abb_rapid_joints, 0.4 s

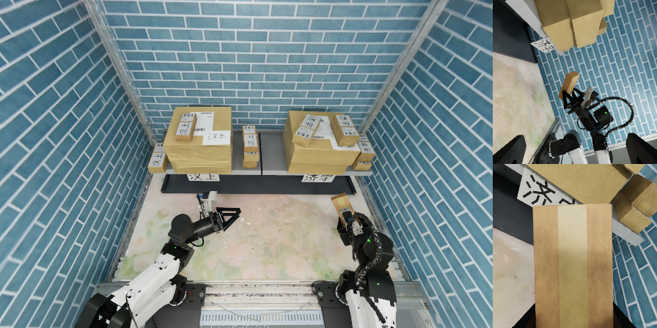R joints -12 6 13 -22 -7 -36, 226 -331 174, 96 -8 -28, 9 -84 53, 56. L joints -22 51 11 44 44 -75, 212 91 232, 40 -91 5, -28 -7 96, 87. Camera -103 70 881, 64 -2 -77, -1 -100 2
T_ROB_R: MoveAbsJ [-12.3,5.7,12.8,-22.4,-7.3,-35.7], vmax, fine, tool0;
T_ROB_R: g_MoveTo 55.5;
T_ROB_L: MoveAbsJ [-21.9,51.3,11.2,44.0,44.0,-75.4], vmax, fine, tool0;
T_ROB_L: g_MoveTo 87.2;

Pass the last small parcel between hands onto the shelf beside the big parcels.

T_ROB_R: MoveAbsJ [2.9,16.0,8.7,13.2,-15.9,-56.4], vmax, fine, tool0;
T_ROB_R: g_MoveTo 14.9;
T_ROB_L: MoveAbsJ [-26.5,57.9,13.5,50.2,41.7,-76.1], vmax, fine, tool0;
T_ROB_L: g_MoveTo 87.5;
